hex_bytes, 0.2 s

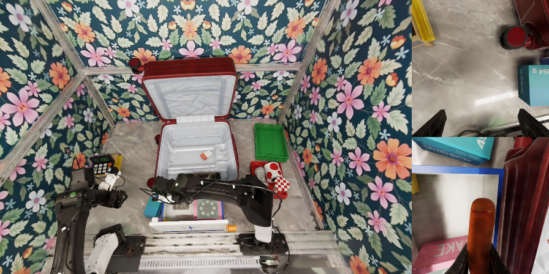R -122 790 299, -11 96 27, -3 -27 96, 22. L -395 740 294, 8 91 42, 98 1 -22, 83. Camera 897, -1 77 64, 100 2 0

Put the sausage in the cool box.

7FB8057FE80980580BCB08008008008008008001D2
